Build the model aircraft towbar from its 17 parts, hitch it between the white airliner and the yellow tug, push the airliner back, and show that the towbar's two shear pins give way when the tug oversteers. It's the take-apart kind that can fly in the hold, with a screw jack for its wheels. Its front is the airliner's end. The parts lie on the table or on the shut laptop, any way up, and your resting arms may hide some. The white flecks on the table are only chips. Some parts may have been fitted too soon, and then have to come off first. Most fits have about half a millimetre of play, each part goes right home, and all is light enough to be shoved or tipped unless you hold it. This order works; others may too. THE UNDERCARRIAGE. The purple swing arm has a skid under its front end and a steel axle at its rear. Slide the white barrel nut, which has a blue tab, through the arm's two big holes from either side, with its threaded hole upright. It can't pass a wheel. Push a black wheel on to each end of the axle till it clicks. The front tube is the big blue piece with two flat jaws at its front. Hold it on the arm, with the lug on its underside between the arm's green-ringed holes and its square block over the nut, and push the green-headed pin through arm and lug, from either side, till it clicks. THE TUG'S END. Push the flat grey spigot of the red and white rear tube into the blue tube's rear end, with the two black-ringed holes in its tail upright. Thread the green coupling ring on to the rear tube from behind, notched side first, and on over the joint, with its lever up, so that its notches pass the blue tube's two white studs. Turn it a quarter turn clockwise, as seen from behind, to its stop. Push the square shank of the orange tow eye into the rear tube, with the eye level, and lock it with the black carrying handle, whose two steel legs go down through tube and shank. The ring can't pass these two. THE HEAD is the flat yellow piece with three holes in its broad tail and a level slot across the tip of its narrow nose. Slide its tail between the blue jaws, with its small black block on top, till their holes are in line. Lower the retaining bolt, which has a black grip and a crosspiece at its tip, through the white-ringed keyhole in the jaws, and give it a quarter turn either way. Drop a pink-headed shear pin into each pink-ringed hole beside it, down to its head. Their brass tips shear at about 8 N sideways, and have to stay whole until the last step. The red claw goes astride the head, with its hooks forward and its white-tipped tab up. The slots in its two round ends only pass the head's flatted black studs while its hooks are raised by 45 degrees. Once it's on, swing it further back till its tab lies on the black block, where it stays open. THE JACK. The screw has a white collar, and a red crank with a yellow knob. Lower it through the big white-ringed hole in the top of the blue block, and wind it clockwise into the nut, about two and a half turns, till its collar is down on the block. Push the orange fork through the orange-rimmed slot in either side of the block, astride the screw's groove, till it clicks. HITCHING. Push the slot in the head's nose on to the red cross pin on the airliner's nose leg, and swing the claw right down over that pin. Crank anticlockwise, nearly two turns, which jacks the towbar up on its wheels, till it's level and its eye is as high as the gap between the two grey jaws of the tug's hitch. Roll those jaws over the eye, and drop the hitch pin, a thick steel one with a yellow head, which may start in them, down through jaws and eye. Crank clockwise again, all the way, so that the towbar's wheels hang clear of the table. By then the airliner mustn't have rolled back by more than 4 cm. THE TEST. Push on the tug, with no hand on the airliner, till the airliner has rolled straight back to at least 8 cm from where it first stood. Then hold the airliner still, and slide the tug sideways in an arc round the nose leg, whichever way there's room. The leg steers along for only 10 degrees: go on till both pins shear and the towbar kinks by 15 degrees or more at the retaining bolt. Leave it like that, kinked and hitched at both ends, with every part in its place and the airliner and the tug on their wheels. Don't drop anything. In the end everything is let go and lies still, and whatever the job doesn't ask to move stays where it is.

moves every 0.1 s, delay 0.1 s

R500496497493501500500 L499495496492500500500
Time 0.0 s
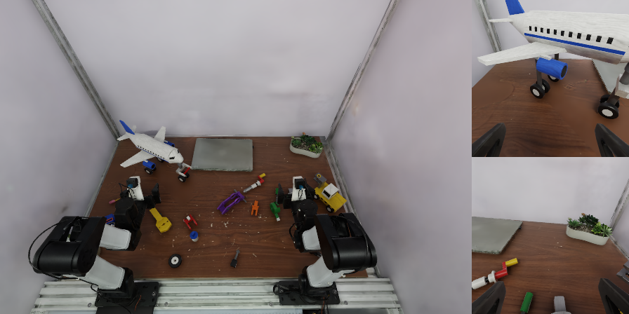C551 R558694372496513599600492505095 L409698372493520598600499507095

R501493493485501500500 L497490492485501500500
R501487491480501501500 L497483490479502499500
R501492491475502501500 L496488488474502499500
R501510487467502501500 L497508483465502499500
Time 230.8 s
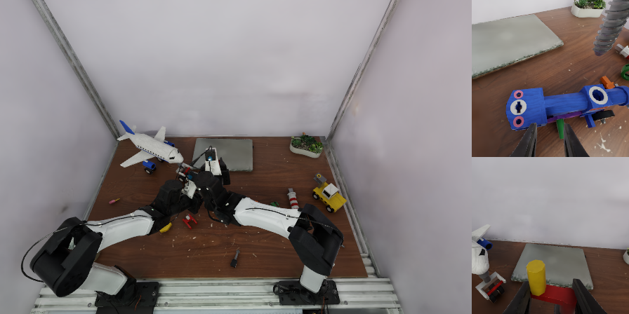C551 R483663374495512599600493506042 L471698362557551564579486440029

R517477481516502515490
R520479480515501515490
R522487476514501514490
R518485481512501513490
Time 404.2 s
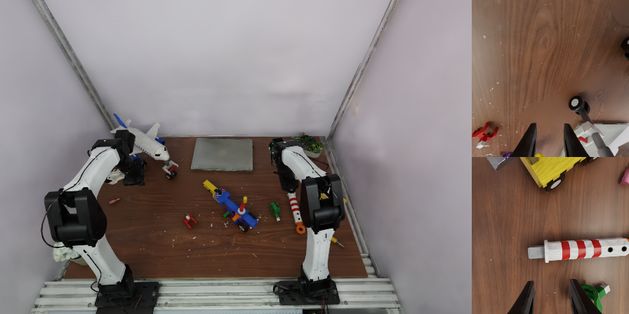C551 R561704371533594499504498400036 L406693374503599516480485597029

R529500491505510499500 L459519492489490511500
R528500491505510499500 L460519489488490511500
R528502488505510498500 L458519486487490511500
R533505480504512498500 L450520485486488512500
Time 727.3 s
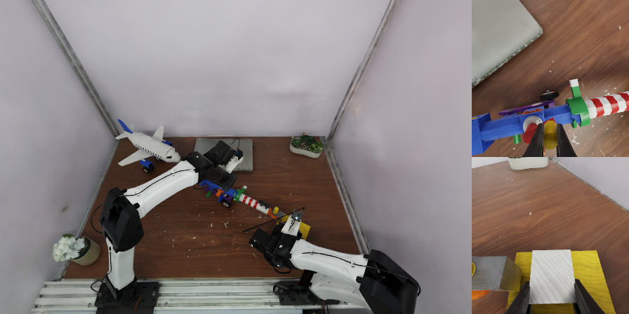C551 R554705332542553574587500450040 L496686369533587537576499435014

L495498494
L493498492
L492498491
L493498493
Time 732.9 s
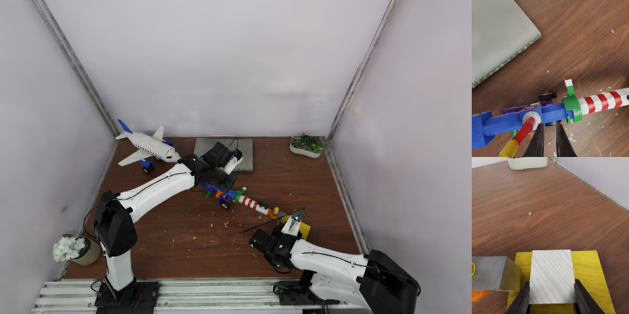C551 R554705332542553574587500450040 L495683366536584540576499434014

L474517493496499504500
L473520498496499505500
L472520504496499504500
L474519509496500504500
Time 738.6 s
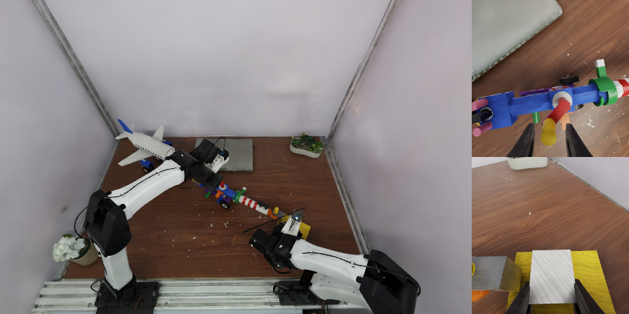C551 R554705332542553574587500450040 L482687369528589536578500437033

L501480501504502496500
L501480501504502496500
L501481501504502496500
L501486501503502497500
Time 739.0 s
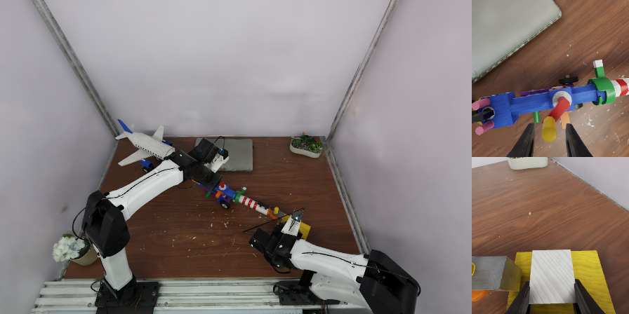C551 R554705332542553574587500450040 L482685369530588537577500436033

L502493501
L502499501
hold
hold
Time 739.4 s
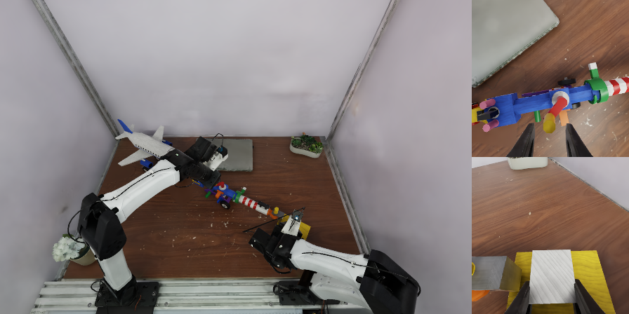C551 R554705332542553574587500450040 L482682369532587538576500435033

hold
hold
hold
hold
L500502500
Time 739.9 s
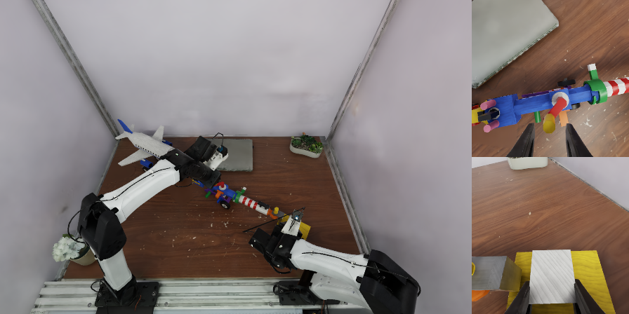C551 R554705332542553574587500450040 L482681369533586538576500435033

L500502500
L500503500
L500502500
L500503500
L500503500
L500503500
L500502500
L500502500
L500502500
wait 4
L501506501500499499500
L501511503501499498500
L502515503
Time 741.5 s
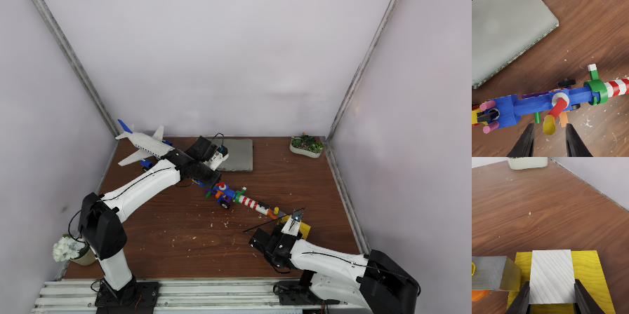C551 R554705332542553574587500450040 L483682369533586539576500435033

L500516501
L499512500
L499512499
L497514497498499500500
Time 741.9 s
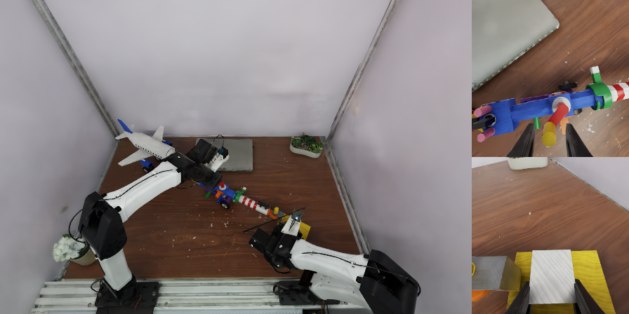C551 R554705332542553574587500450040 L483685370534585540576500435033

L496514496
L497512497498499501500
L497510497
L497507498
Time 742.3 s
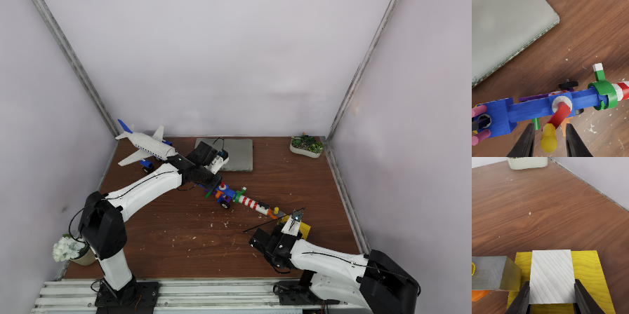C551 R554705332542553574587500450040 L483688370533586539576500435033

L497507498
L497507498
L497507497
L497507497
L497506498498499500479
L498503499499499500479
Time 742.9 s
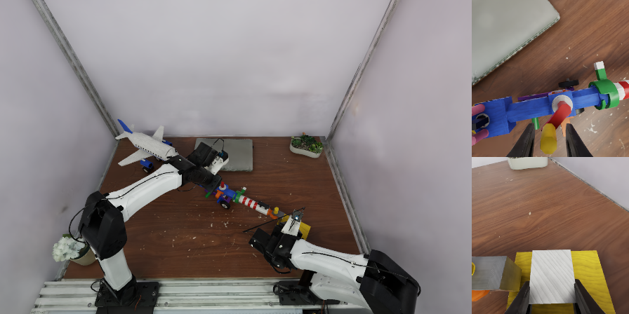C551 R554705332542553574587500450040 L482689369533586538576500435029

L499500500500499500488
hold
hold
hold
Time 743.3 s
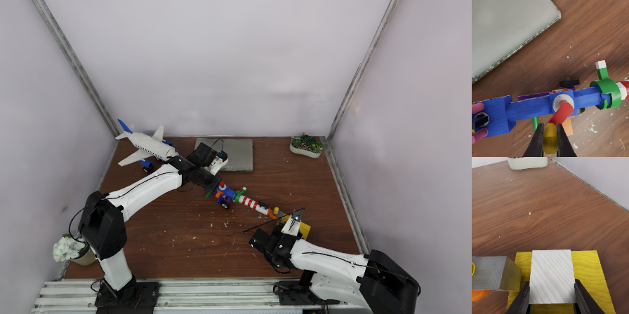C551 R554705332542553574587500450040 L482689369532587538577500436014

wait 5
L501500505
L501499512
L504499517
L508499520
L513498517
L516498512
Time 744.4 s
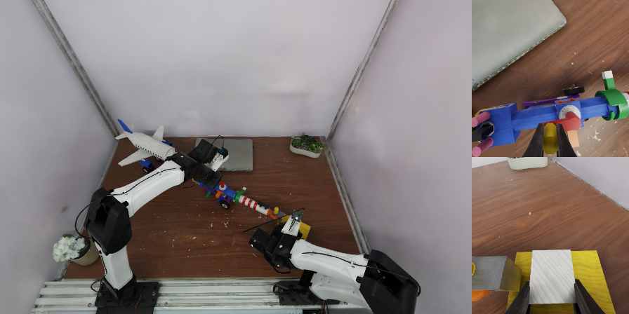C551 R554705332542553574587500450040 L483689374532586539578500438014

L512499507
L512498504
L512498502
L514498502
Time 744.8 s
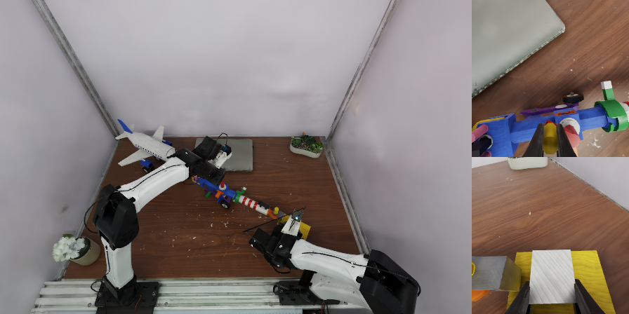C551 R554705332542553574587500450040 L486689377532586539578499437014

L512498501
L510498500
L511498498
L512498497
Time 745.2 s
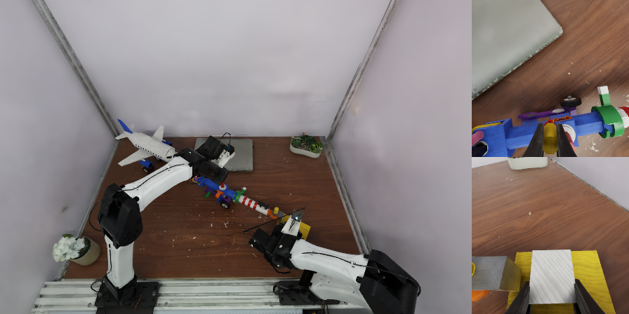C551 R554705332542553574587500450040 L488689377532586539578500437014

L514498496
L512498496
L509498497
L506498497
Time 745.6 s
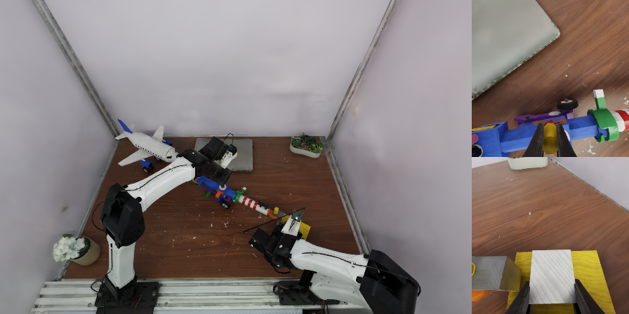C551 R554705332542553574587500450040 L491689377532586540578501437014

L505499498
L505498498
L505498498
L504498498
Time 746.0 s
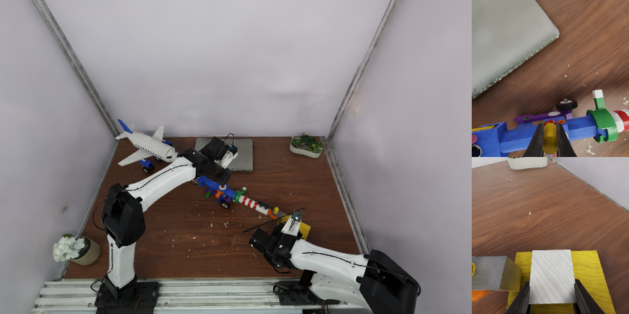C551 R554705332542553574587500450040 L491689377531586539578500437014

L503498498
L502498499
L501498499
L501498499
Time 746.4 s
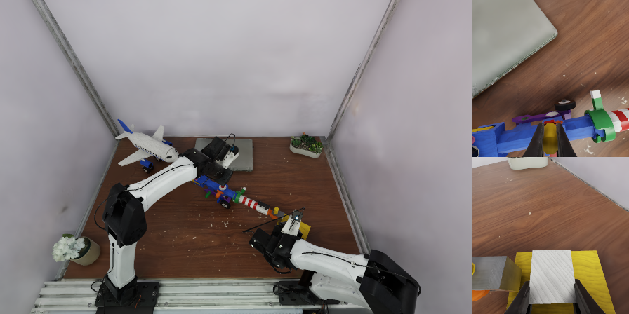C551 R554705332542553574587500450040 L492689376531587539577500437014

hold
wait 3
L505499495
L510499490
L511500483
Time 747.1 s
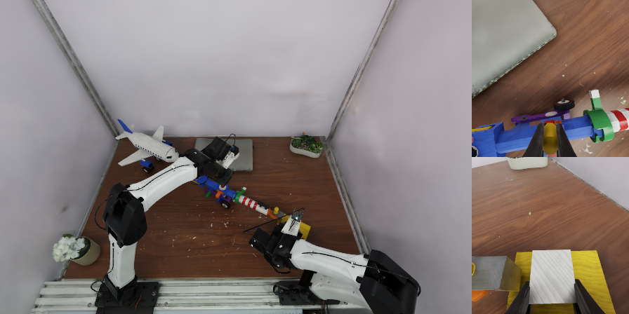C551 R554705332542553574587500450040 L493689376532587538577500436014

L508500480
L500500480
L495500480
L489500481
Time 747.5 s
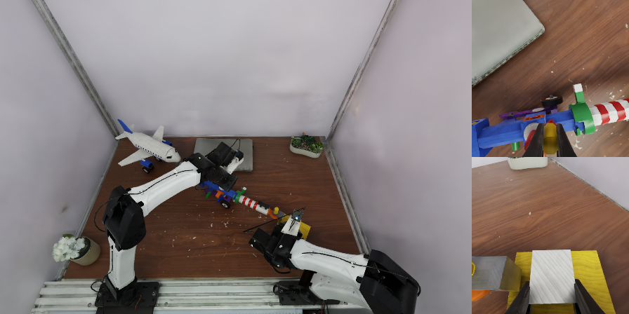C551 R554705332542553574587500450040 L496689369532587538576500435014

L485500482
L479500487
L476500491
L474500497
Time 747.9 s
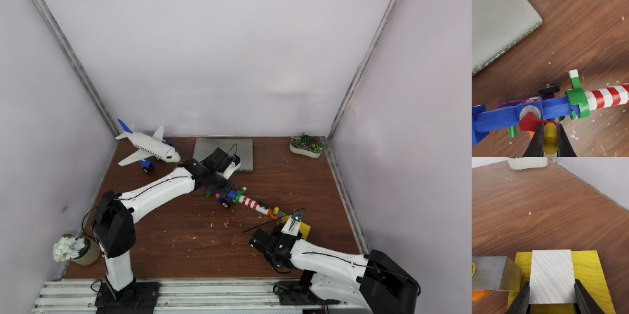C551 R554705332542553574587500450040 L493689364532587538577500436014

L473500500
L472500507
L473500513
L476500519
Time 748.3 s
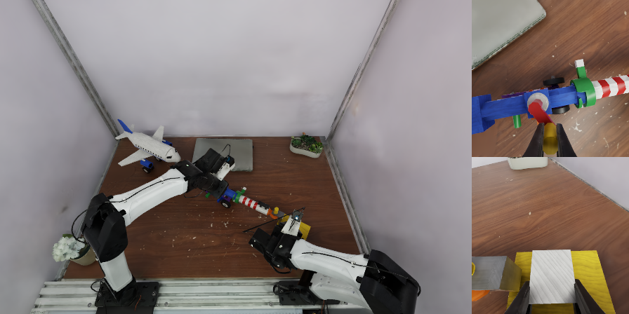C551 R554705332542553574587500450040 L487689364534587536576497436014

L479500524
L485500527
L493500529
L503500527503501501500
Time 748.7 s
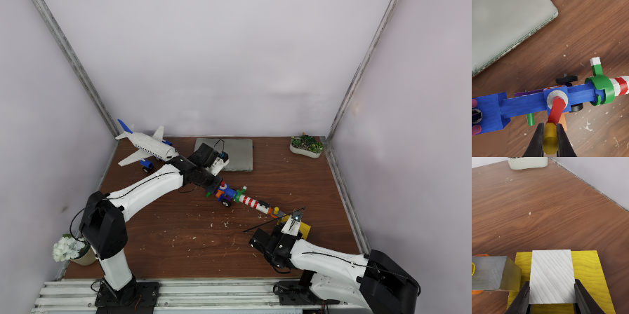C551 R554705332542553574587500450040 L483689368532587536578498437014

L510500525503502500500
L510500519503502499500
L512500514503502499500
L514500509502502499500
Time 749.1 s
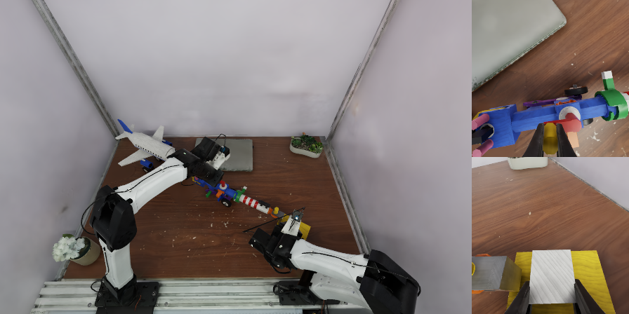C551 R554705332542553574587500450040 L484689375531588537578499438014

L516500509
L513500506
L512500502
L511500500
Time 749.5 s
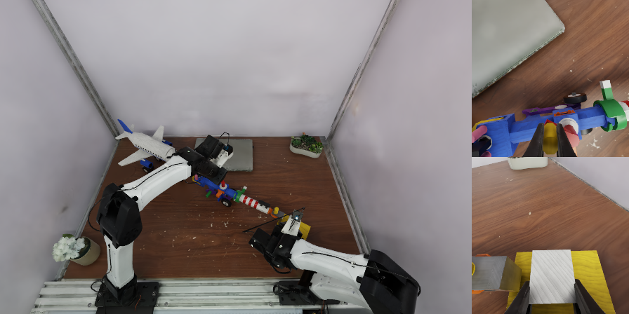C551 R554705332542553574587500450040 L487689377531587538578500437014

L513500499
L514500498
L513500497
L510500497
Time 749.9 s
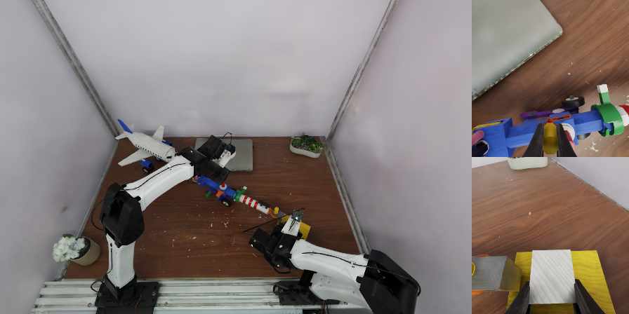C551 R554705332542553574587500450040 L489689377531587539577501437014

L507500497
L503500499
hold
hold
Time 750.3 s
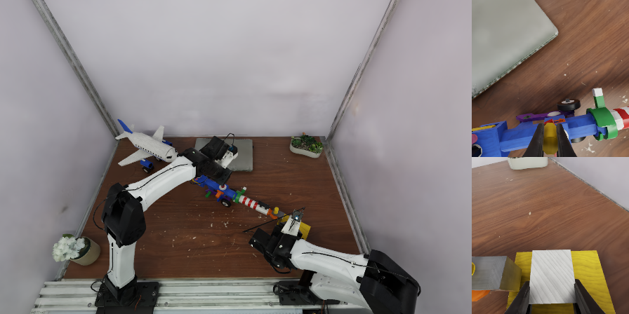C551 R554705332542553574587500450040 L491689377532587538577500436014

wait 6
L502500500
L504500499
L505500498
L505500497
L505500497
L505500497
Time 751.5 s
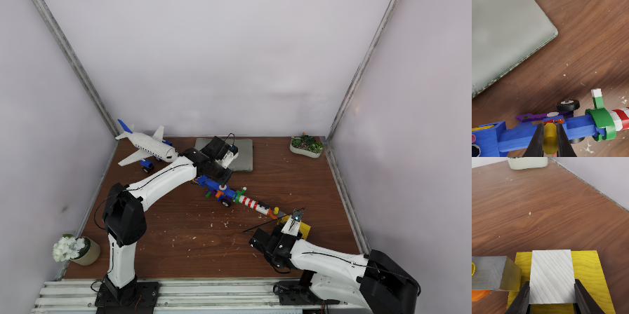C551 R554705332542553574587500450040 L492689377531587538578500437014

L505500497
L505500497
L505500498
L504500498
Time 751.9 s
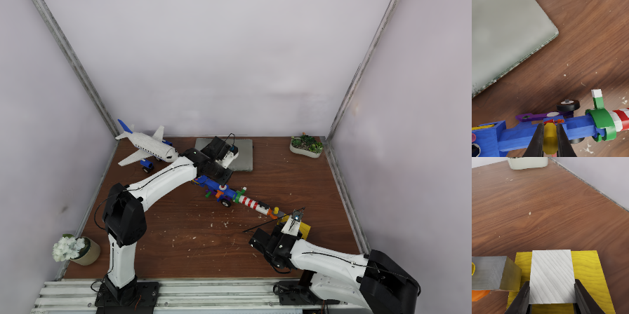C551 R554705332542553574587500450040 L492689376531587539578501437014

L504500498
L504500498
L503500499
L502500499
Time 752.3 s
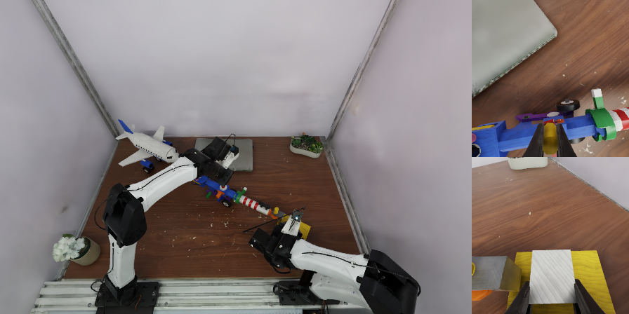C551 R554705332542553574587500450040 L492689376531587539578501437014

L502500499
L502500499
L502500499
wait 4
R500499500 L499500501500501499523
L496501503500500499523
L492501505500499500512
L488502509
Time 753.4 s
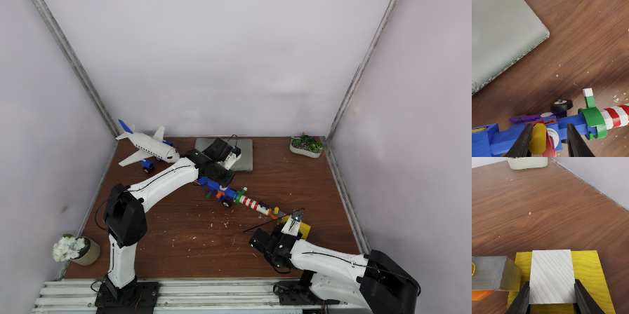C551 R554705332542553574587500450040 L494689374534587537576498435036

L487488509501497502500
L487474510501497502500
L479466516502491502500
L471465522503484503500
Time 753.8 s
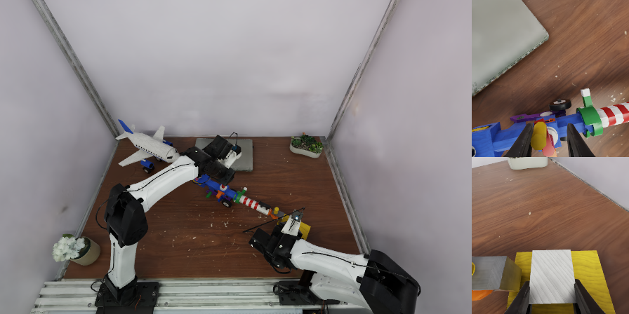C551 R554705332542553574587500450040 L495685375535586537576497435036

R497499502 L457481526501476506500
R494499503 L447494529500471510500
R489498506 L439504534500466512500
R483498509 L434507536500464512500
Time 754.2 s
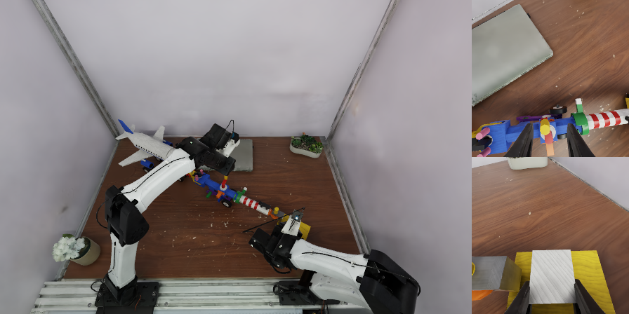C551 R554705332543553573586500450040 L494674379535583543582495443036

R479497512 L433503535502464512500
R476497514502499502490 L433498534504464511500
R475498514502498502490 L432495533505464511509
R475498514502498502490 L431495532506463510509
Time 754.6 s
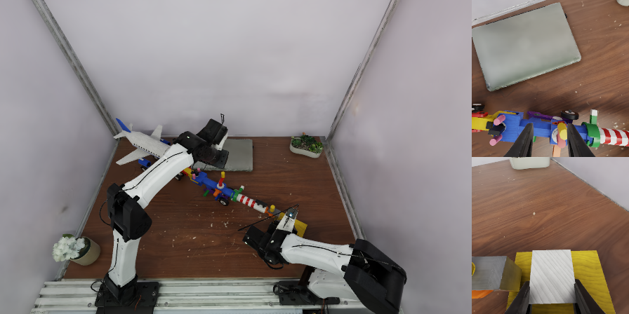C551 R550705334544552573586498449040 L485673386521584550594497466038

R474498514502498502490 L430496530506463511512
R474498514501498502490 L429496528506463511507
R474498514501498502490 L428497526506463511511
R474498514501499502490 L427498525507463511507
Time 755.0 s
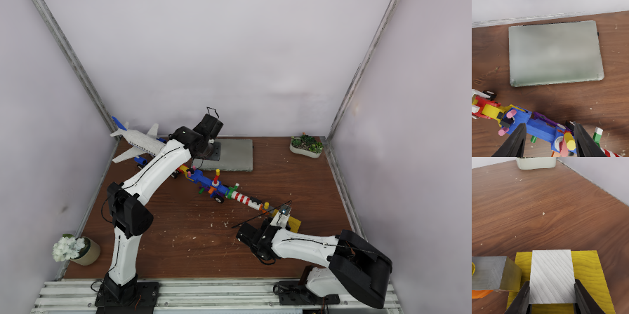C551 R544705338544552573586498449040 L474671394504582557600499494055

R474498513502499502490 L425499523507463512511
R475498513502498502490 L425500521507463512508
R478498511502498502490 L425501519507464512511
R481498509501498502490 L425501517508464513507
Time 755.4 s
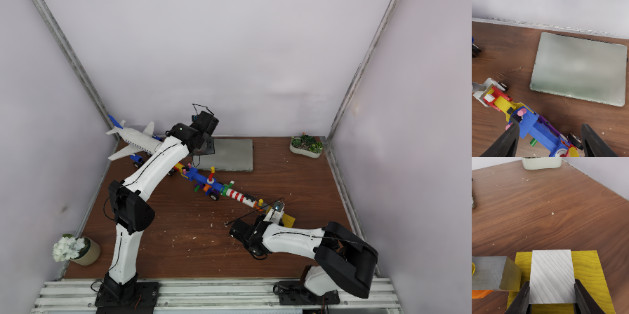C551 R539705340544552573586498449040 L465671399489580560598500517067

R484498507 L425502516508464514511
R487499506 L425502515509464514508
R488498505 L424503513509464515511
R489498505 L422504510509464515508
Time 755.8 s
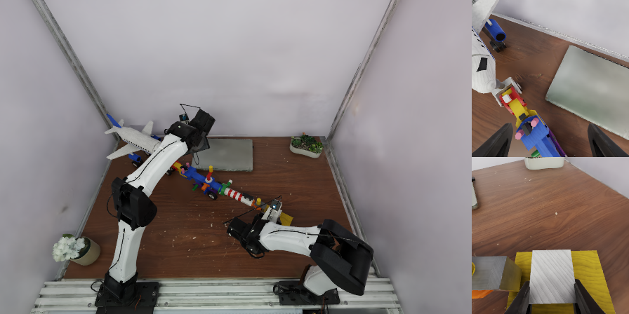C551 R538705341544552573586498449040 L454673403472576559591501542081

R489498505 L423502508510465516511
R489498505 L423501506511466517507
R490498504 L436497503508473516500
R491498503 L439496502508475516500
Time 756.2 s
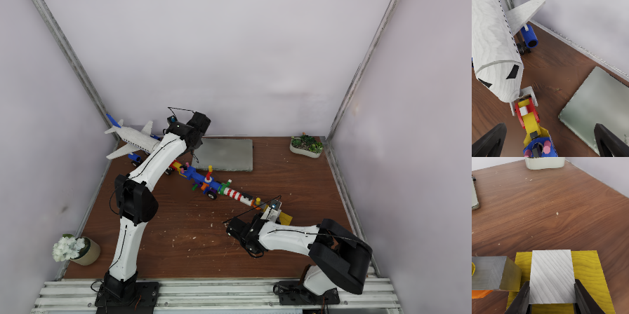C551 R537705342544552573586498449040 L442676407455570555577500564093

R493498502 L441495500508477516500
R495498502 L440495499507477517500
R497499501 L445495498505480516500
L448497498504482516500
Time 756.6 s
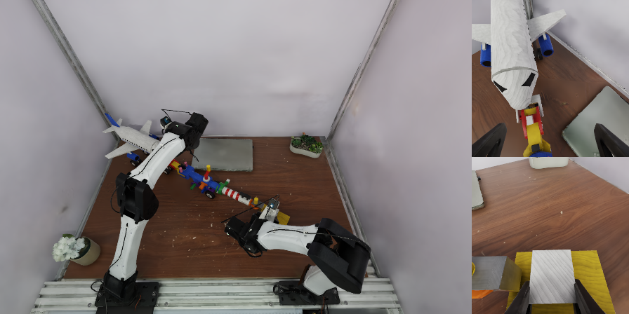C551 R535705342542553573587499450040 L435677409444565552566497575093

L452495497504484516500
L452492496504484516500
L452494496503484516500
L452495496503484516500
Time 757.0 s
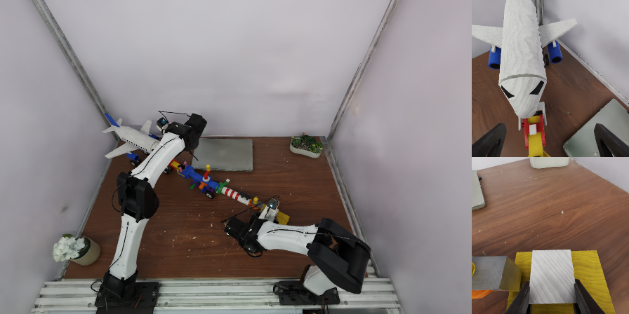C551 R535705342542553573587500450040 L432678409440562551561495579093

L453495496503485515500
L454492495503486515500
L457491494501488515500
L460492494500489515500
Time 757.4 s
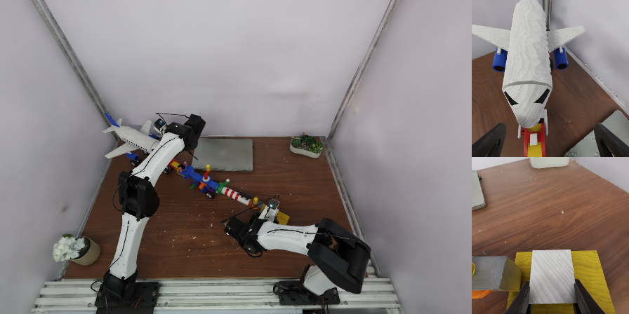C551 R535705342542553574587500450040 L428678410435559549556492583093

L463493493499490514500
L464493494499491514500
L464492494499491514500
L464491494499491514500
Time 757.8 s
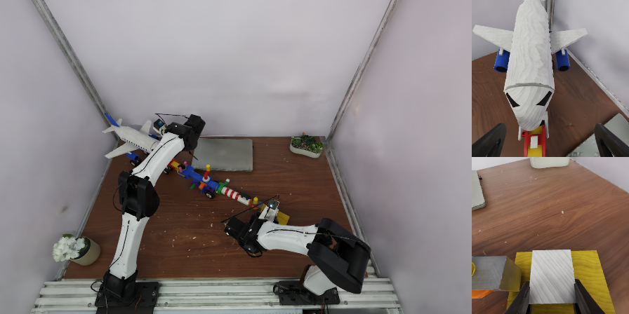C551 R535705342542553574587500450040 L427678410434558548554492584093

L468492494499492513500
L478493495499495511500
L488492497500497509500
L495493498501499506500
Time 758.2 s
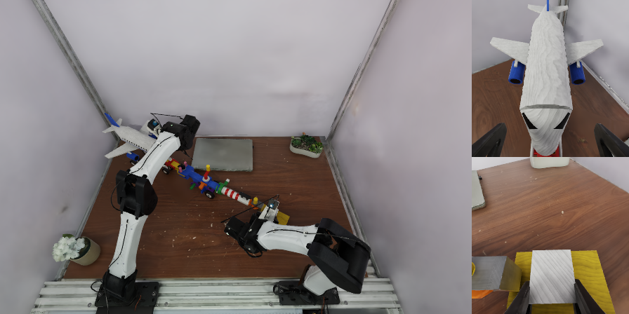C551 R535705342542553574587500450040 L420678409427554543549498587093

L498495499501499504500
L500497500
hold
hold
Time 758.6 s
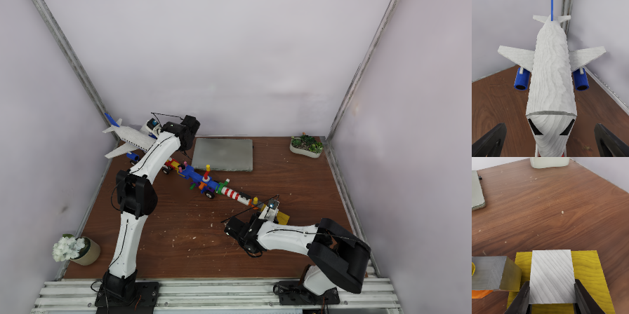C551 R535705342542553574587500450040 L418677408424550542548500588093

L502500501
hold
L498505508503501498500
L494511515505502498500
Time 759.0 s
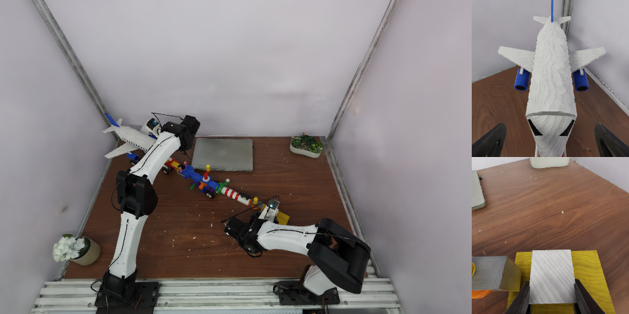C551 R535705342542553574587500450040 L418677409424550542548500588093

L490516515504503498500
L486509513504502498500
L487496511505502497500
L491487509506502497500
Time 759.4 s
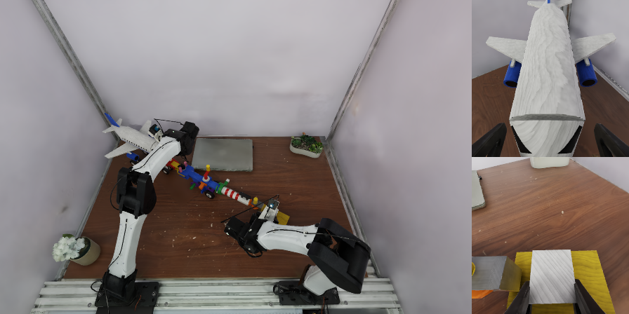C551 R535705342542553574587500450040 L415687411423549541549503587093

L494486506505503497500
L495488504504502497500
L495487503504502496500
L493487502503501496500
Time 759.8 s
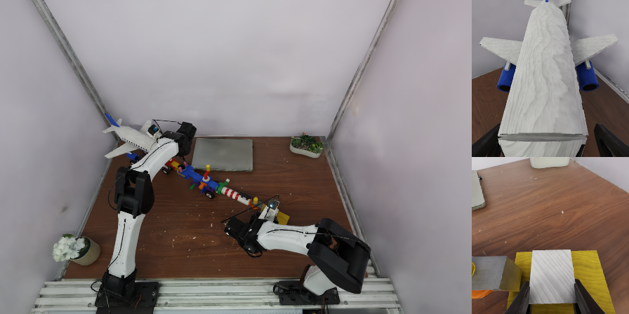C551 R535705342542553574587500450040 L413689413423548542549502587093

L493490500502501497500
L493491500502501497500
L495491499501502497500
L497488500502502497500
